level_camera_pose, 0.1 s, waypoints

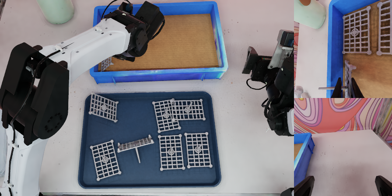R 319 622 416, 12 30 95, 99 2 -13, 96. L -132 643 459, -48 72 50, 84 55 2, 16. Camera 725, -3 91 41, 100 3 0
R580655354512530595599502487096 L467661365452572550584555502016

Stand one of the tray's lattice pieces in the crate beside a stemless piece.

L472663365452572550584555502029
